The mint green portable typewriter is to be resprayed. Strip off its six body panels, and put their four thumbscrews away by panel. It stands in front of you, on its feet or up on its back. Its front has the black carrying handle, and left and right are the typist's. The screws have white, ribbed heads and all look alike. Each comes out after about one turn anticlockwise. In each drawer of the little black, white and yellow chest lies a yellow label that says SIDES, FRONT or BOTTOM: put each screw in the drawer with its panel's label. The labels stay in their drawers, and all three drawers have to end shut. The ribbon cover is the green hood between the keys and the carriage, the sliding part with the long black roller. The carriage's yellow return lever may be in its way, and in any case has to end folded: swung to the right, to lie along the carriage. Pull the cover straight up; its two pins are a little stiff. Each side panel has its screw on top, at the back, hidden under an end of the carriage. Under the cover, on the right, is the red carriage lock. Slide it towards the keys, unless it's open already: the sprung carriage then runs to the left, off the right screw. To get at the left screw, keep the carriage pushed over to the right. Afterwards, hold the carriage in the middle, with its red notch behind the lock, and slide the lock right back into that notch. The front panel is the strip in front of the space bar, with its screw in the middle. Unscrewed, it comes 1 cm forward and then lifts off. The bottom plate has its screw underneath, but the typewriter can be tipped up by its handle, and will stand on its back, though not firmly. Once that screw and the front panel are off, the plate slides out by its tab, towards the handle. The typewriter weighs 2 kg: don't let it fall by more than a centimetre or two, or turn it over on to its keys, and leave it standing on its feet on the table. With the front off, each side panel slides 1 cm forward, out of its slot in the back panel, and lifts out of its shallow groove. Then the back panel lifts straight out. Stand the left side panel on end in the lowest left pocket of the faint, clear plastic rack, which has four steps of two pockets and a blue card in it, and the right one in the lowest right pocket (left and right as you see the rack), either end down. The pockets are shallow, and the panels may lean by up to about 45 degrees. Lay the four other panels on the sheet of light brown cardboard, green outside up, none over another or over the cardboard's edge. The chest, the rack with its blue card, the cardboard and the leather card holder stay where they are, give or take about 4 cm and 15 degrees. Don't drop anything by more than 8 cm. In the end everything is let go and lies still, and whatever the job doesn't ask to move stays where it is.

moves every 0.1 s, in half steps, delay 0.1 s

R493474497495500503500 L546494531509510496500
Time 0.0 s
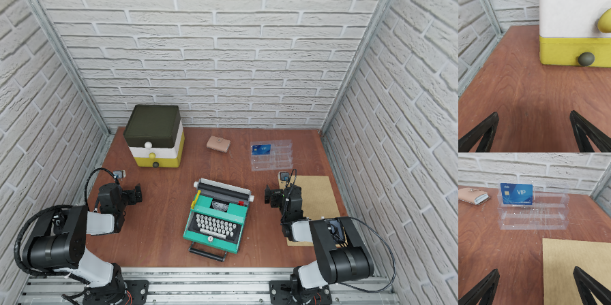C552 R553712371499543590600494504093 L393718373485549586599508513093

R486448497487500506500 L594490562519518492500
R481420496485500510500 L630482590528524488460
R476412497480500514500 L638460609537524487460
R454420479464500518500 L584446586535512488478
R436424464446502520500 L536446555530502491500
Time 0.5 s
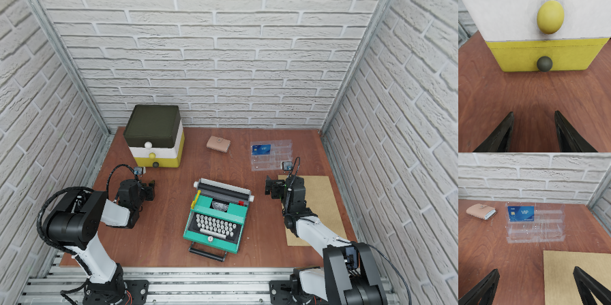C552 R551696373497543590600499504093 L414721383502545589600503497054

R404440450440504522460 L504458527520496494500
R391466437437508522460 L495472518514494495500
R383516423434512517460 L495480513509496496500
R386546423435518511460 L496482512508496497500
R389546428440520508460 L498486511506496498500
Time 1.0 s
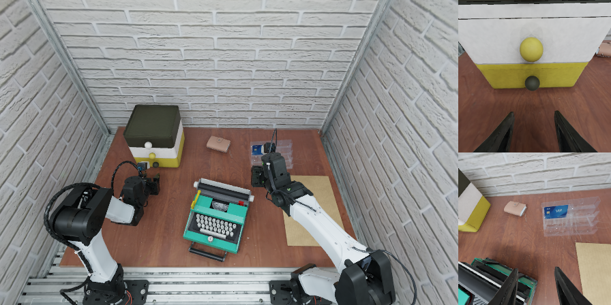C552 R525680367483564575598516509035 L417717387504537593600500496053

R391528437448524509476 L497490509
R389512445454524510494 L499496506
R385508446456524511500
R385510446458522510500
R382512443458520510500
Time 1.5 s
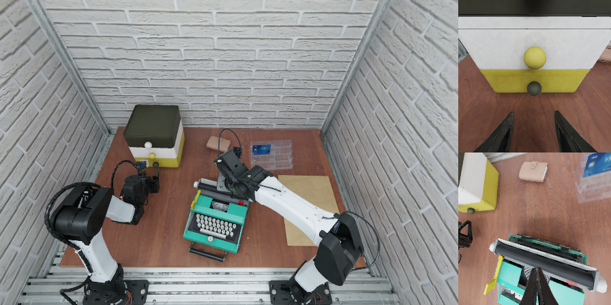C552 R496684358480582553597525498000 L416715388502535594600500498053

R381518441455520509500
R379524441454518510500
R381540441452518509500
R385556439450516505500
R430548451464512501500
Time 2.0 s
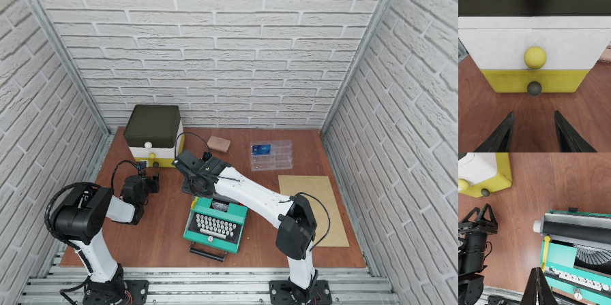C552 R468687350474591534593532485000 L416715388502535594600500498053

R472530463476510497500
R509512474487508495500
R511498488492506496500
R509496492495502496500
R507496493
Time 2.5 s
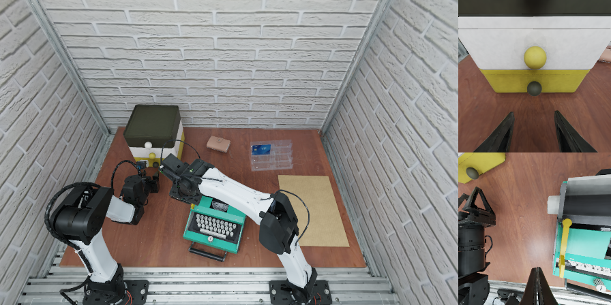C552 R461692345475594523592531477000 L416715388502535594600500498053

R507500495
R507502495
R503502498
hold
hold
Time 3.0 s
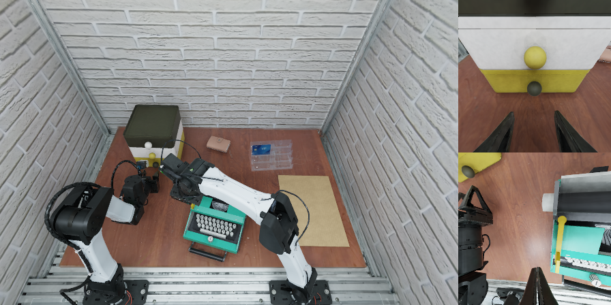C552 R462692345476595522593529476000 L416715388502535594600500498053

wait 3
R499518498503498501500 L500510524
R501534497503496501500 L503520549
R501548494503494501500 L502526567
R499544496507490503500 L503528568500502500500
R502516496511482505500 L500522553
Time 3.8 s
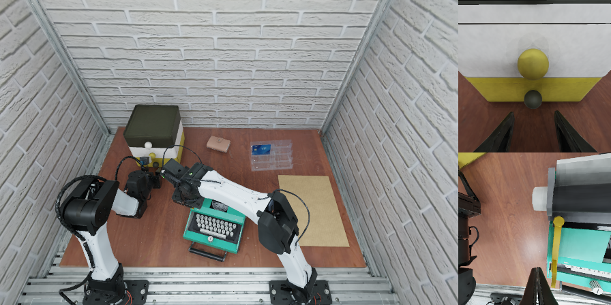C552 R463700344479596520594525476000 L417718396502534594600500498053

R509494496513474505500 L498518543503502501500
R517476496515468504500 L498512521
R524474493516464501500 L497506509
R528478495516462499500
R531484496517462496500 L498494504
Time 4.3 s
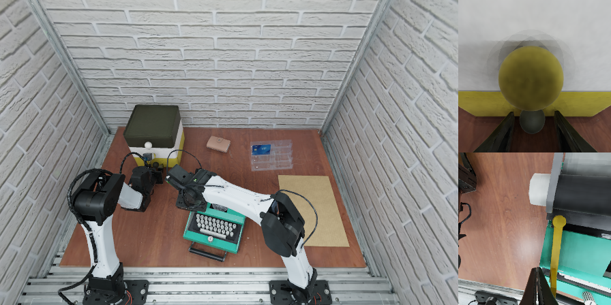C552 R465703342476595521596526491000 L417722403502535594600500498053

R532486497515458494500 L497494502
R536486499516456491500 L497494502
R540488502516452491500 L498496501
R541488503518450490500
R539488504518450490500
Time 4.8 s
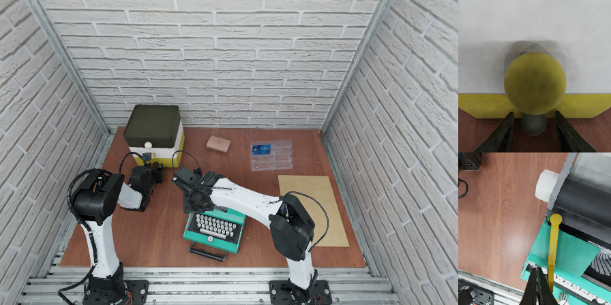C552 R470702341475595521596521517000 L417721403502534594600500498053

R536488507518448490500
R536488509518446490500
R537488511519446489500 L499504498
R536488514520446491500
R532486514520446491500
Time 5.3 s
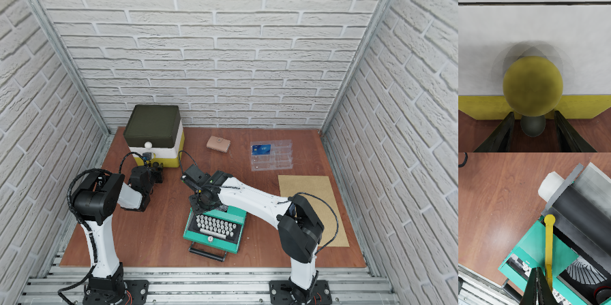C552 R476702341476595521588512545000 L417721403503533594600500497053

R531486517520446491500
R530486518519444492500
R532488522520440491500
R533486526522436490500
R529486528522434490500
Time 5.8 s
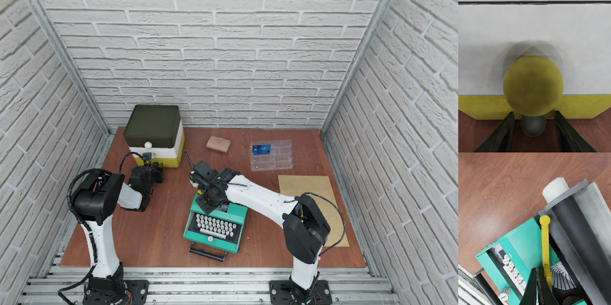C552 R481702344476595521570502571000 L417721403503533594600500497053

R528486529522434490500
R524486532522432490500
R522486536524430488500
R514486527519448492500
R505486518515466497500
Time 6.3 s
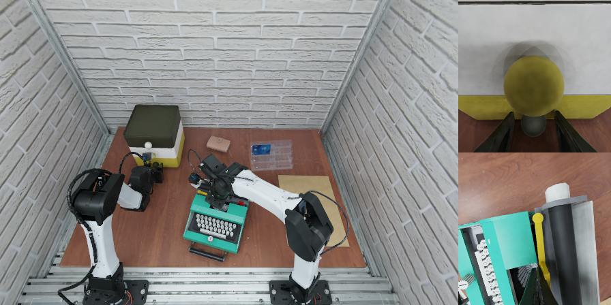C552 R487702350477595522540489591000 L417721403503533594600500497053

R500486510510480500500
R498486508507488503500
R498486508505494504500
R498486508505496504500
R498486508505498504500
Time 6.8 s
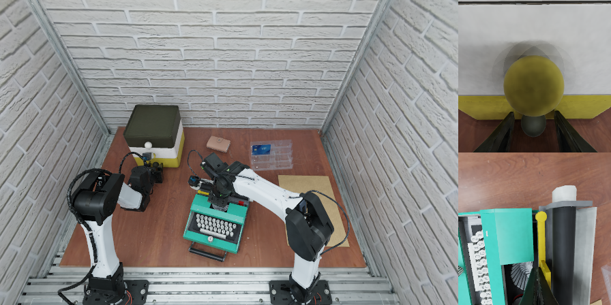C552 R488702351477595521529486595000 L417721403503533594600500497053

R498486508505500504500
R498486508505500504500
R498486508505502504500
R497488507505502504500
R497490507
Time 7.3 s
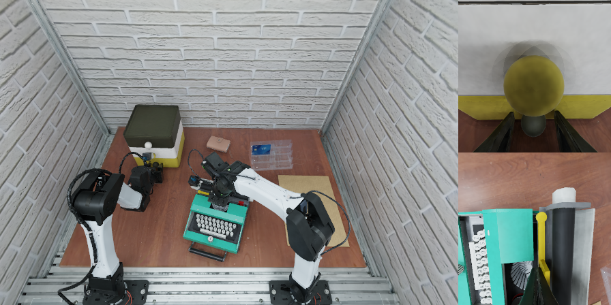C552 R487702351475594521528486595000 L417721403503533594600500497053

R497494507
R499498506
R498500504
R498500504
R498500504
R498500504
R498500504
R498500504
R498500504
R498500504
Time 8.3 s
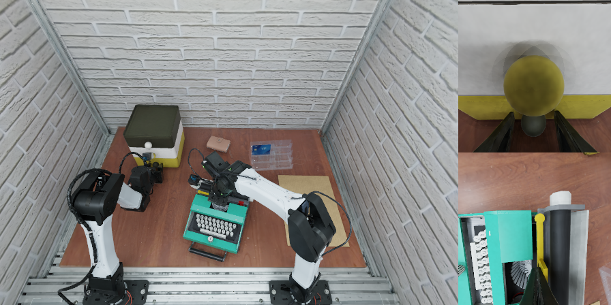C552 R487701351474594522528485595000 L417721403503533594600500497053

R498500504
R502464464492500491536 L500502500499500498464
R506430425482500481536 L500502500499500498464
R517454415477500474524 L500502476499500498481
R538506411470504467500 L500502454499500498489
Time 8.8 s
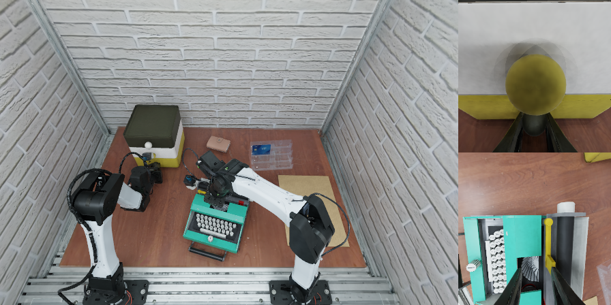C552 R484693348474594523528484595036 L417721403502533594600500497029

R554560406461502464500 L501502441497500499489
R550564417463500467500 L501502441497500499489
R540552438469498476500 L502502447
R533546446472498481500 L502502447
R530544448473496482500 L502502447
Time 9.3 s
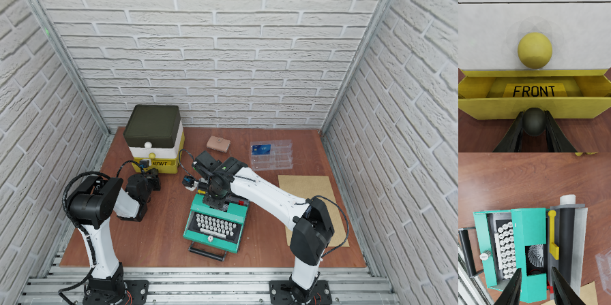C552 R486691343481596521530486594036 L416721394503532595600500497029

R528544449473496482500 L501500448
R524536454477496484500 L501502448
R517526464482496488500 L501502448
R512516475487498492500 L501500448
R507506485492498496500 L501500448
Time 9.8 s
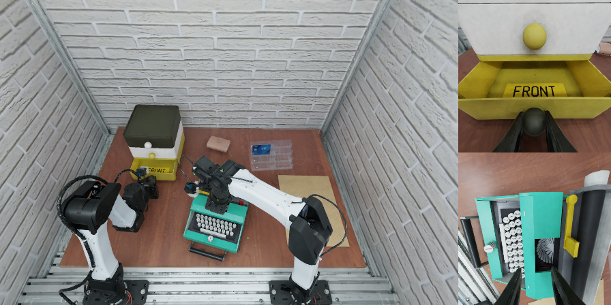C552 R489696338488599512528492596036 L416721384503532595600500496029

R504502495 L501500448
L501500448
L502500464
L504500481
R498498504 L503500493
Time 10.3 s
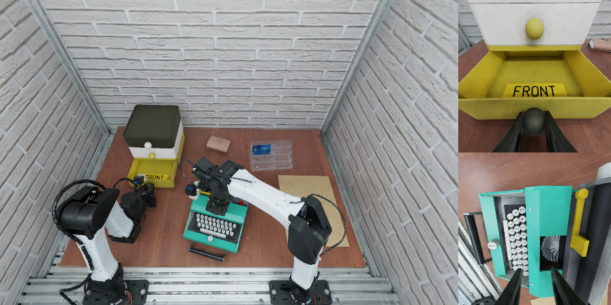C552 R490697337489599509527494596036 L415721375503532595600500496029

R498498504 L504500495
R498498504 L504500495
R499498503 L504500495
L501500494
L502500496
hold
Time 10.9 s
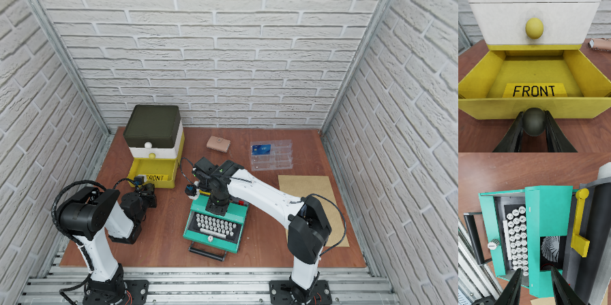C552 R490697337489599509527494596036 L416721375503533594600500497029

hold
hold
hold
R500516500497500495500
R499532498493500490500
R496542498489500488500
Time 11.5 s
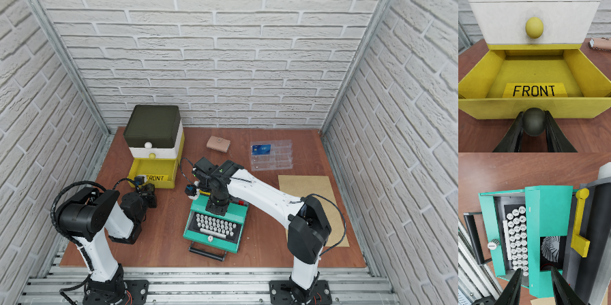C552 R490698337490599509527494596036 L416721375503533594600500497029

R497534499492500491500
R496524501495500493500
R496514501497502495500
R496516501
R496518501497500495500
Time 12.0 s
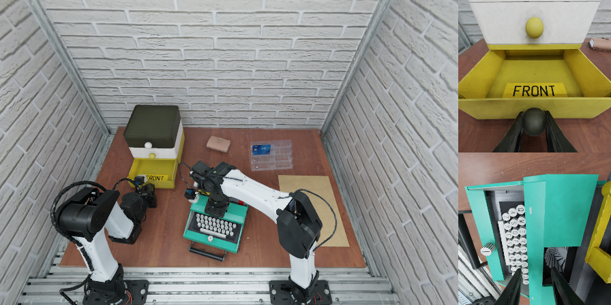C552 R490704337496600504527498596036 L416721375503533594600500497029

R497518499497500495500
R497514499
R497514499497500495500
R497512499
R497510499
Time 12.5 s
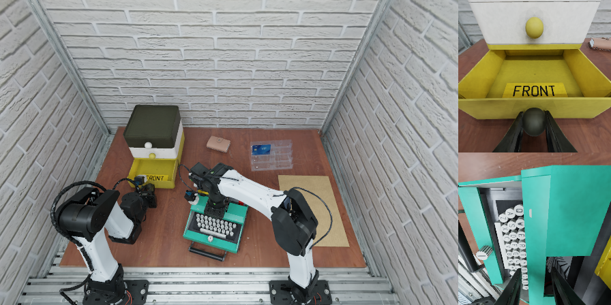C552 R490707337499600501527499596036 L416721375503533594600500497029

R497504499
hold
hold
R496502501
hold
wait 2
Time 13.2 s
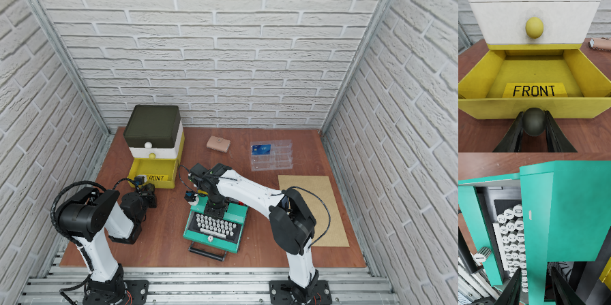C552 R490709337499600500527500596036 L416721375503533594600500497029

hold
hold
hold
hold
hold
R502500499500502500472
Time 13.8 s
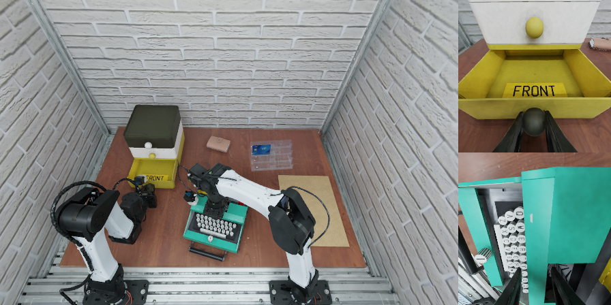C552 R489708337499600501527500596036 L416721375503533594600500497029

R502500499500502500472
R502500499500502500486
R502500499500500500489
R500500500500500500489
R500500500500500500489
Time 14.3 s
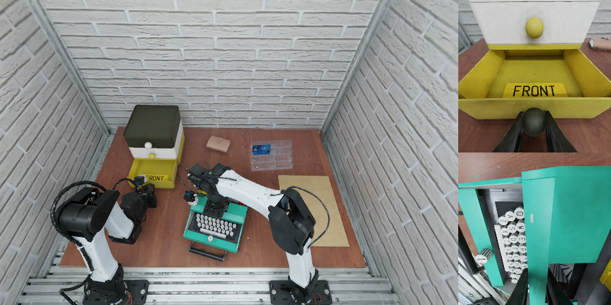C552 R489708337499600500527500596020 L416721375503533594600500497029

R502486499
R502474499
R501442497
R500414493
R501424494
R503452493
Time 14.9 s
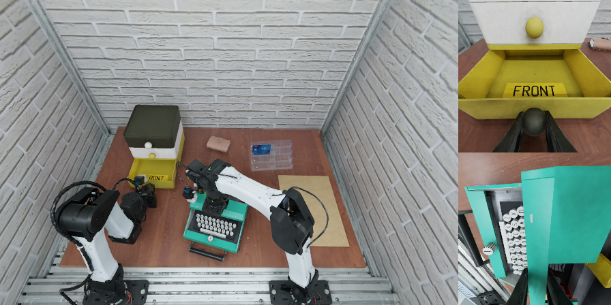C552 R488701337499600502527499596020 L416721375503533594600500497029

R514484485
R512490489
R507490493
R504490495
R502490496
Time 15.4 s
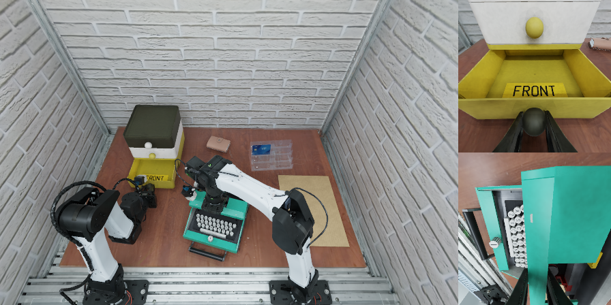C552 R489699337500600500527500596020 L416721375503533594600500497029

R501490497
R502490499
R500490500
R500492500
R500494500
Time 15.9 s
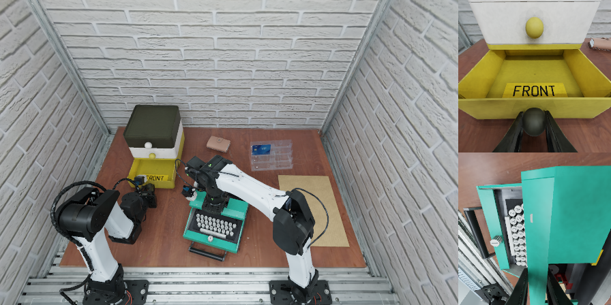C552 R489698336500600500527500596020 L416721375503533594600500497029

hold
hold
hold
hold
R519456506505530504490 L500500500500500500525
R539412514511560509490 L500500500500500500525
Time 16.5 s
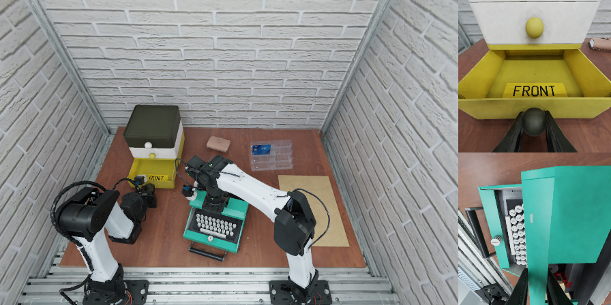C552 R489697336500600501528499596020 L416721375503533594600499498032

R573386528517590515490 L498490477501502504517
R601380540521608517490 L500476454503506508500
R631420545515614514490 L508462445495526525500
R642460550508612512490 L517450454492544542500
R646498552505606511490 L528450466485564556500
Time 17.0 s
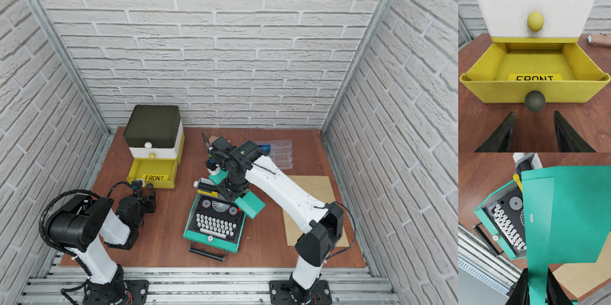C552 R505677341491599514574498567020 L416718368505536593600501495052

R644514554502600510490 L530478460472576568500
R637514558506596513490 L535500456462584575483
R632508564511594516490 L541508450457588578483
R630508565513592518490 L541512440457590578491
R630508565513592518490 L539510434456592577500
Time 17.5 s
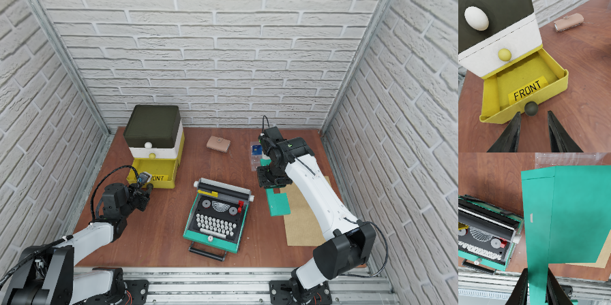C552 R537676350496598520600503505020 L420706365524550583584532456036

R630506565513592518490 L534502433459592575500
R632508567513590518490 L531494432461592573500
R632524567514594520490 L531490432462592572500
R631540570512598521490 L531494430461592573500
R614578570515600526490 L522492429464590574500
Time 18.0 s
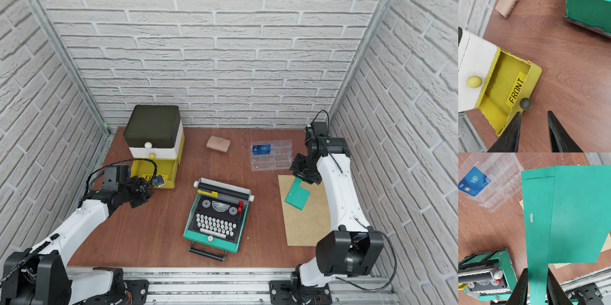C552 R566676358501596528583515446020 L426701359530578555534545417036

R599610563516602530490 L514486432464588574500
R578638556518598534490 L509482433464588574500
R565640559524596532490 L506478435464588574500
R558638562524588527490 L496488445472564554500
R555632562524582525490 L484498455480540534500
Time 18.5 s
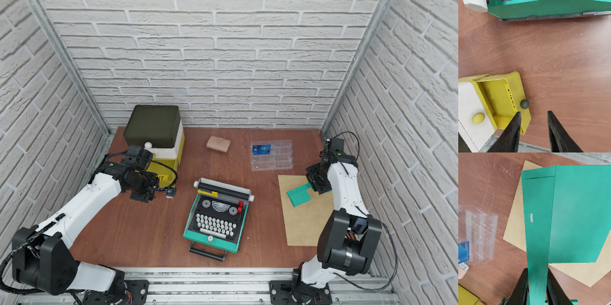C552 R582698362501595530532528409020 L433695353514595527473530408036

R544618557513560518490 L479504466486522519500
R532608546502540513490 L487502477491516511500
R521580537497522507490 L494498487495514506500
R514560524498512504490 L497498492497512502500
R514536517500506500490 L499496496498508501500
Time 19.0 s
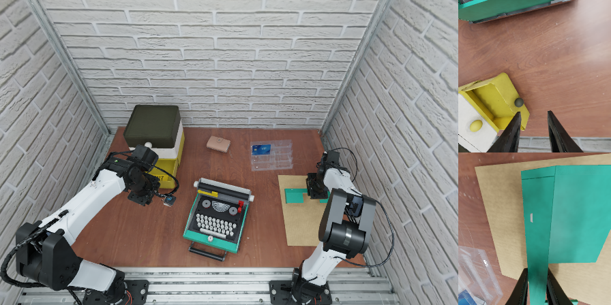C552 R587719367500596529500529404020 L431696348505598519461520410036

R512524514
R511522509 L503498501
R510522508
R509522506
R509522506
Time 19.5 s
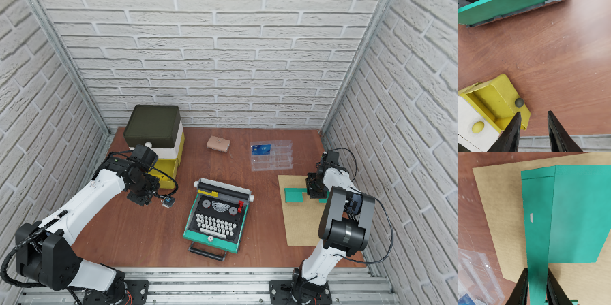C552 R587720369500595530499530405020 L431695348505598519457519412036

R508518504
R508512502
R507504500
R504502499
R501502497
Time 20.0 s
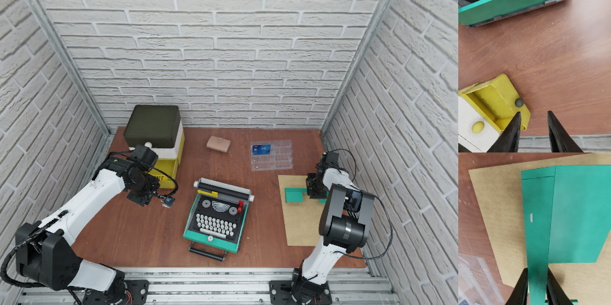C552 R588722370501595530498530405020 L431695348505598519457519412036

R499502496
R499502496
R499504496
R499502496
R498502497
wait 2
R499502498498500501518 L543508475498524501500
R499500498498500501518 L587516450498548504500
R499464491509500499514 L621526426497568507500
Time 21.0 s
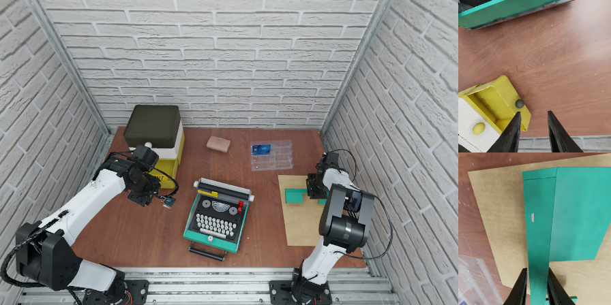C552 R588722369501596530498530405029 L434695346507598518454519414036

R499426484520500494500 L626532418497576507500
R499384484522500492500 L618532421498574508500
R502350492524500493500 L619534425500574507500
R504386499515500494500 L621536426501576509500
R502436499506500498500 L622532430501576509500
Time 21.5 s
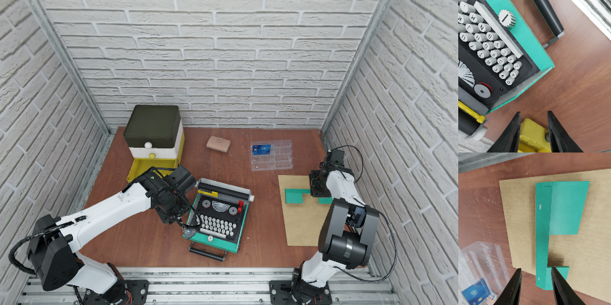C552 R588708367504592539499539408036 L461701330511599511417515446036

R497478492 L627524434503576505500
R500490493 L631518436504578502500
R502486499 L588510459506554501500
R502484503 L544504482503532501500
R502484506 L507498500503514501500
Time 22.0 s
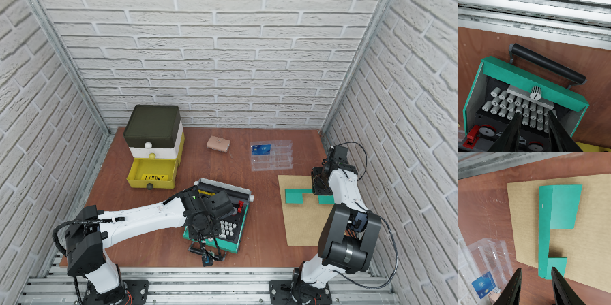C552 R588704366504592538499538407036 L484706316511599506401512488036

R503486508 L499494506503508501500
R502488506 L499496506
R501492502 L499496506
R499494503 L498496504
R498496501 L497498502
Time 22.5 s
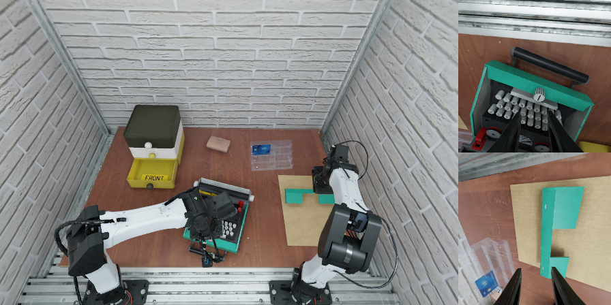C552 R588703367505592539498539408036 L485706316512599506401512493036

R498496501 L495500503
R498496501 L496500501
L496500501
hold
hold
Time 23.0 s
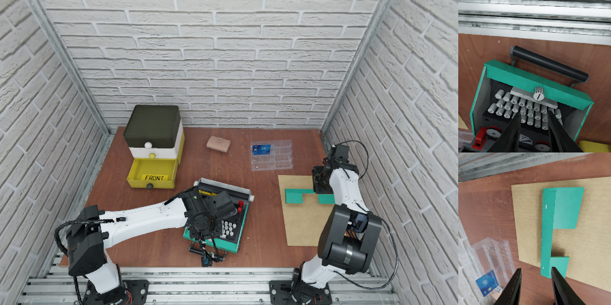C552 R588702367505592539499539408036 L485706316511599506401512493036

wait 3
L499516498496498505500
L499530498494500509500
L498538497492500513500
L496540498492500513500
L499530498494500509500
L499522498495500506500
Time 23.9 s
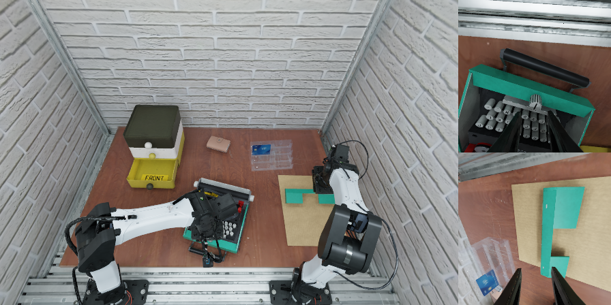C552 R588702367505592540499540408036 L484711316505600503400505493036

L499520498496498505500
L499522498495498506500
L499520498496500505500
L500520500496500505500
L500518500496500505500
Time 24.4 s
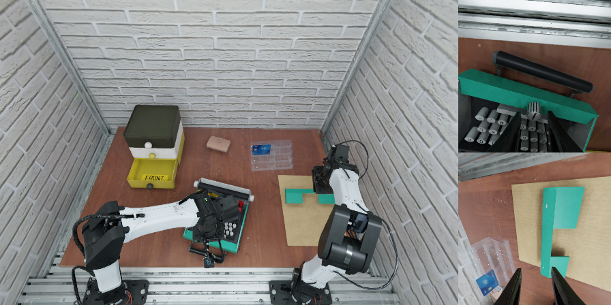C552 R588702367505592540499540408036 L484715316501600501400501493036

L500514500
L500510500
L499506498
L499504498
L499504498
L499504498
L499504498
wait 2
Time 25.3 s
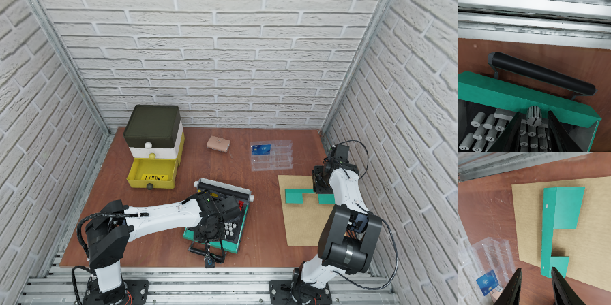C552 R588702367505592540499540408036 L484716316499600500400500493036

hold
hold
hold
L500500500499500498473
L500500500499500498473
L502500499499500498487
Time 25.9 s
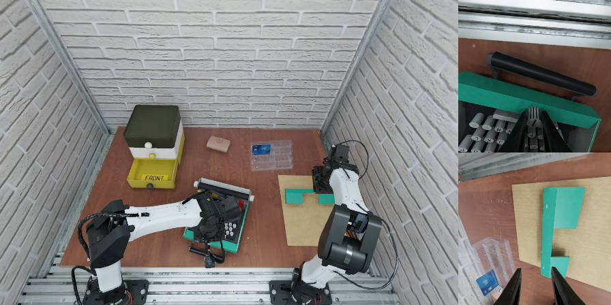C552 R588702367505592540499540408036 L484716316499600500400499493020

L499500498500500500491
L499500498500500500491
L499500498500500500491
L499500498500454500490
L499500498498410501490
